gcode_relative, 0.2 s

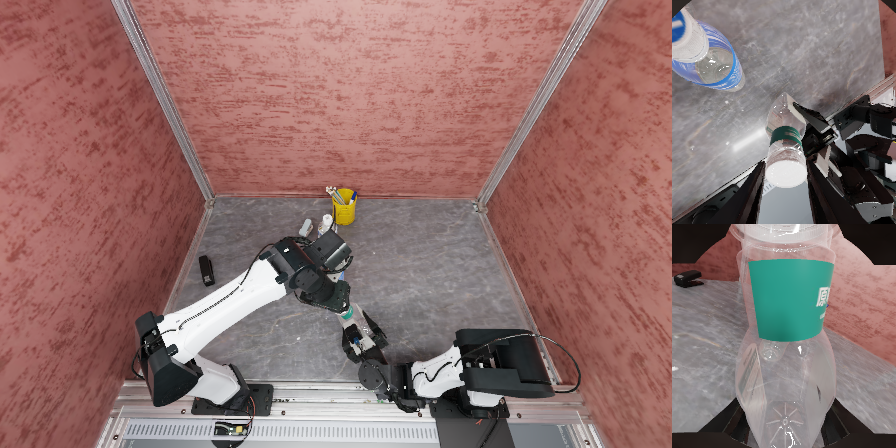R 176 -12 102, 92 35 -16, 39 -84 38, 57. L 174 39 218, 6 -39 -92, -41 -85 33, 40. Camera -118 51 875, 64 -1 -77, 1 -100 2

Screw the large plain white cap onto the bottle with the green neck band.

T1 G91 G1 X-0.6 Y1.1 Z-0.5 A0.1 B0.2 C0.3 S16.5
T2 G91 G1 X-0.9 Y0.7 Z-0.5 A2.1 B-4.1 C-11.8 S0.0
